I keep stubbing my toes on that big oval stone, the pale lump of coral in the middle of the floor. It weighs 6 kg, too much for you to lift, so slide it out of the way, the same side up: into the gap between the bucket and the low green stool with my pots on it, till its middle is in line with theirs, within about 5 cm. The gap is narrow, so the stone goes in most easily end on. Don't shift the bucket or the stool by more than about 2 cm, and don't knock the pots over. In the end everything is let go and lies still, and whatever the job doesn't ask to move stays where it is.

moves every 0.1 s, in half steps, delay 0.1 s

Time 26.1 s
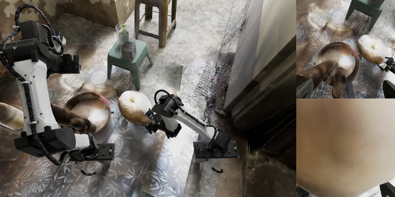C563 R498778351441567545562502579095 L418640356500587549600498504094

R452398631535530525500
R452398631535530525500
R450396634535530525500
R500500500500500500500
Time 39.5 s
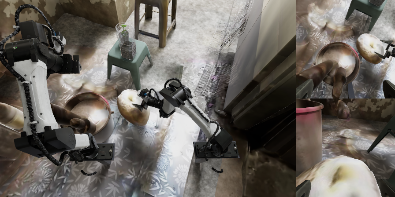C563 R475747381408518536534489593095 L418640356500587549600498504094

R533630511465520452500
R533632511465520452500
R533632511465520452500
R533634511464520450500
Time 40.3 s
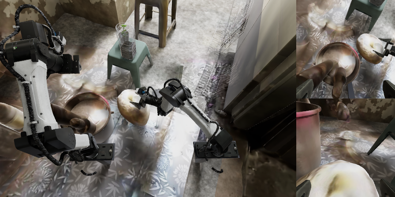C563 R472745384408517536534490593095 L418640356500587549600498504094

R544640501466520450500
R550602500466520450500
R553564497466520450500
R567518493466520450500
R567466486471514459500
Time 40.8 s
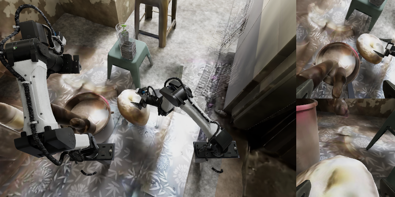C563 R475747383411525538537491592095 L418640356500587549600498504094

R566410489472518469500
R567386488471524473500
R582394480462534472500
R598416471453540468500
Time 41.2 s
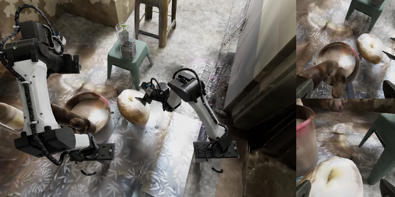C563 R484725383416531544544491589095 L418640356500587549600498504094

R617440465444546467500 L519502515
R632456460440550466500 L536506529
R644468453437550465500 L566512553502500501500
R653480446435550463500 L581518574505496503500
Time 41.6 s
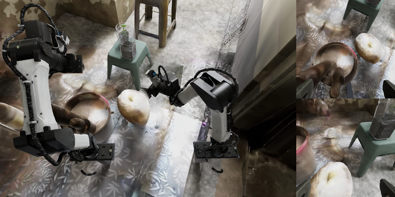C563 R496699382426536556559497581095 L423640358502587549600497501094

R663490437432550462500 L596528590509492503500
R669502430430550462500 L605540598511486503500
R677512422428550461500 L610558594514480504500
R679518415426548462500 L611572590516476504500
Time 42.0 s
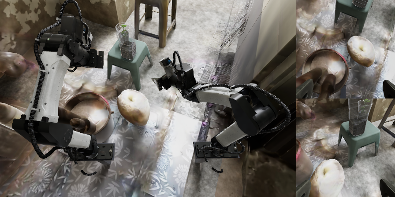C563 R515679381440544567575503566095 L442646368504587549600498496094

R680512412426548464500 L604590569518470505500
R680492412430548467500 L597600552522468504500
R683482407431548471500 L585612525525464505500
R680482398431546471500 L574618509526462505500
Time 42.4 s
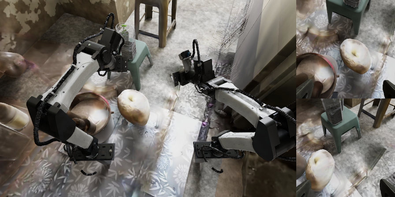C563 R538668378458558570588507546095 L461663374498587550600502501094

R675492389427546474500 L562622492528462502500
R669496380425544474500 L554624480528462502500
R654502379429540478500 L547624467528462502500
R637502378432534481500 L545622462527462500500
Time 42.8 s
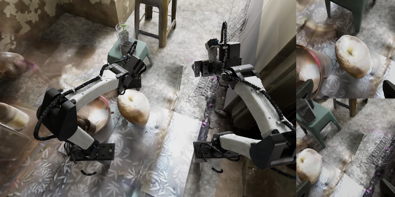C563 R564655376480569570598508521095 L472686367488584553599507512094

R606514380435526484500 L541624454527464500500
R583522387435522486500 L538626451529464500500
R546538396441510491500 L534628448529464500500
R521546404446504493500 L534628446527466498500
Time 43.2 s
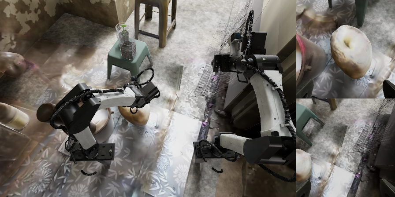C563 R582648372495576565600504503095 L481708356479580556597509523094

R505550411453500495500 L532630447527466498500
R500544416457500496500 L530632447527466498500
R502540422461500497500 L530636453529468500500
R500538425461500497500 L537632464530468497500
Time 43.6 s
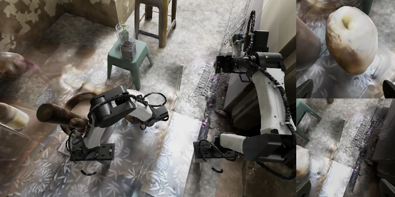C563 R584649370496580560600503502095 L487732345471577557593510534094

R499536427464500498500 L540632482532470497500
R499534434466500500500 L534636490533470498500
R496534439469500501500 L516634506532472503500
R496532445471500500500 L498628515530474508500
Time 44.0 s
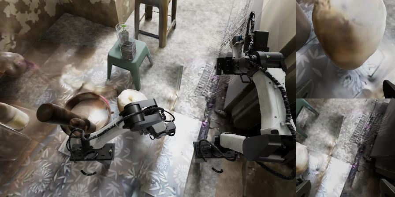C563 R584650367498583556600502502095 L496758341465572560588503548094

R496526453475500501500 L476600526525478513500
R497522461480500502500 L462578532522482518500
R497518470484500503500 L449550532520486523500
R495514476488500502500 L441538534516488526500
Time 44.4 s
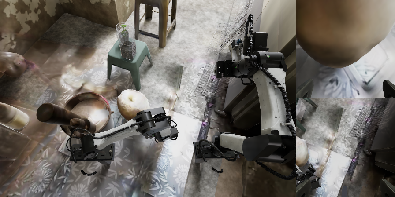C563 R584652363498587550600502501095 L500778344461568562582494557094

R495508485492500500500 L436526530512490528500
R498504492 L438518523511494528500
L443506513508498527500
L447496505506500527500
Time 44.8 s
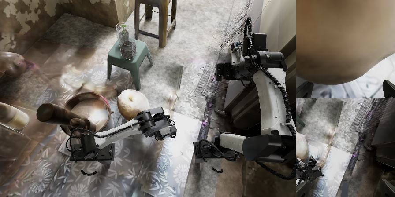C563 R584654360498589546600502501095 L498784349457565563579492561094

L450492500504500526500
L454492501504500526500
L452492500504500526500
L452492500504500526500
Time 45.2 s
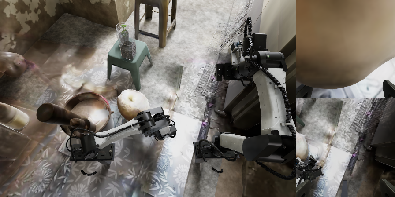C563 R584653360498589546600502501095 L498784349457564564578492561094

L453492495501500525500
L463492496499500519500
L479492498500500513500
L491494498500500506500
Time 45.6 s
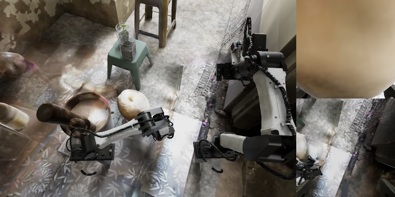C563 R584653360498589546600502501095 L492784349451559565579498561094

L495498497
hold
hold
hold
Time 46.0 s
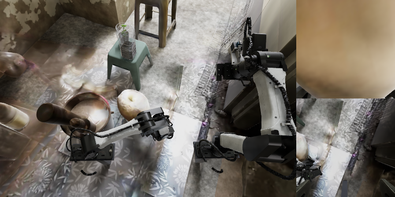C563 R584653360498589546600502501095 L491783349450557565579500561094

hold
L495504506502502501500
L486506517506502505500
L473502523507500508500
L468498526509498510500
L459494529510498512500
L451490531510496514500
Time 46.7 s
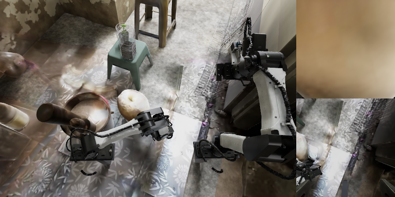C563 R584654360498589546600502501095 L491783350449555566579500561094

L445488531511494516500
L440484529510494518500
L438484535510490520500
L437486540510488520500
L435486547510484520500
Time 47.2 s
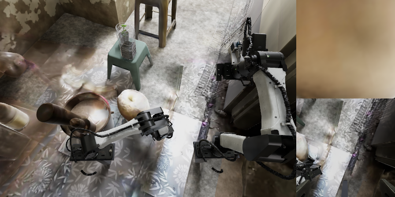C563 R584654360498589546600502501095 L491783351449554567579499561094

L430486552510482520500
L428486553508482520500
L424488552508482520500
L421488551507482523500
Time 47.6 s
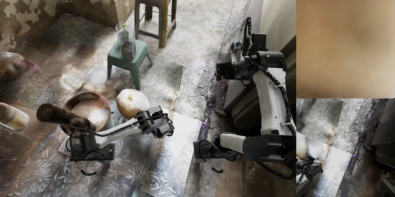C563 R584653360498589546600502501095 L491783354446554565576499564095

L409488559507480525500
L410488562507480523500
L406488562505480524500
L386486580506476525500
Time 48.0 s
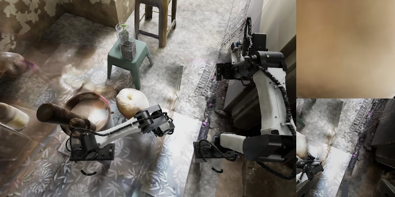C563 R584653360498589546600502501095 L491783355444553564575499566095

L391486581505476524500
L383484577506476527500
L389484575506478525500
L377484579507476529500
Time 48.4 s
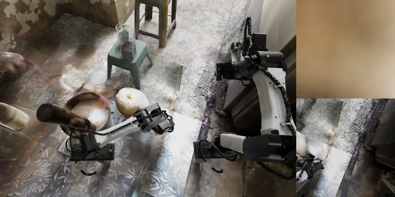C563 R584653360498589546600502501095 L491784358443554562573498568095

L383484575506478527500
L383484569507480531500
L386482553506484534500
L394482542505488536500
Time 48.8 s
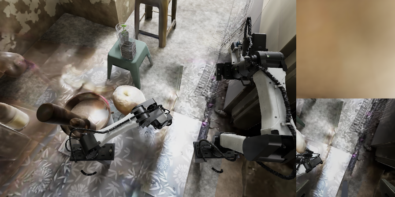C563 R584653360498589546600502501095 L486784366439554558567496574095

L399482532502488535500
L402482529502488535500
L402482529502488533500
L400484530500488534500
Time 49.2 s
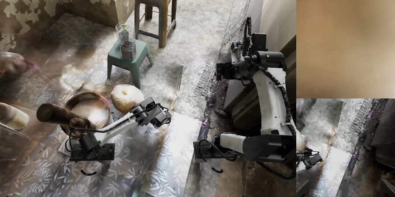C563 R584653360498589546600502501095 L484784369436551557565496576095

L398484529499488532500
L399484526499488532500
L395484527499488532500
L401484524499488532500
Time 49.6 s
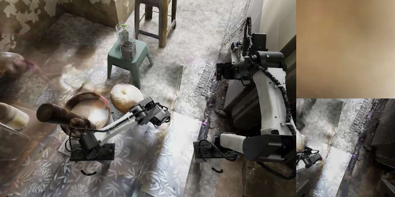C563 R584653360498589546600502501095 L483784370435550556564497577095

L404484520499490532500
L407486516499490532500
L408486515499492532500
L410484512498492530500
